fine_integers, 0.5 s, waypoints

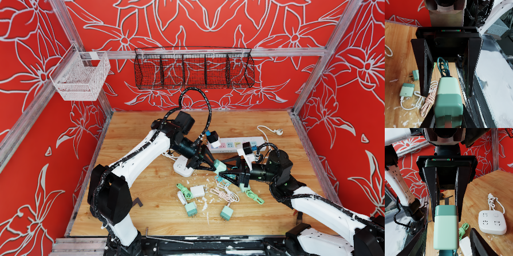R 215 -42 245, 18 98 -7, 92 -19 -33, 57. L 223 -5 252, -33 -81 -49, -93 18 32, 28. Camera -134 63 880, 65 1 -76, -1 -100 -1
21512,-4175,24521,-15153,-8834,-10625,5669,22275,-542,25213,14948,-14974,4901,2771

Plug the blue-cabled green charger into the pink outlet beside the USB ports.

21509,-4254,24570,-15145,-8845,-10637,0,22275,-520,25238,14905,-15057,4962,0
